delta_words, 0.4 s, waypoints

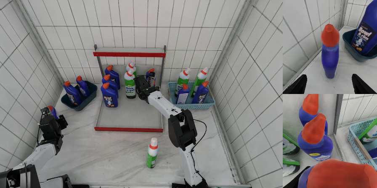R 62 733 663, 28 59 76, 94 -2 -34, 65. L -493 755 451, -49 41 77, 85 1 53, 72. Camera 900, 0 76 65, 100 0 0

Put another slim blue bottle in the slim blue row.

R down 15 away 1 tipaway 1 tipleft 1 close 40 L left 1 up 14 away 2 tipaway 3 tipleft 1 close 1
